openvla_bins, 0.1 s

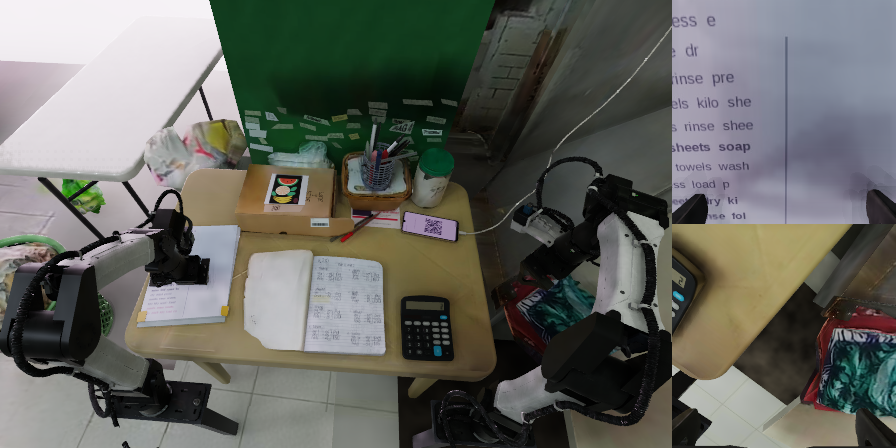R 421 90 752, -12 44 89, 80 -48 35, 93. L -384 144 932, -4 44 90, 100 -2 6, 89. Camera 877, 1 -56 -83

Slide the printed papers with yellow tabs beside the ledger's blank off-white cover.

128 128 128 128 128 128 255 127 115 133 134 128 128 245
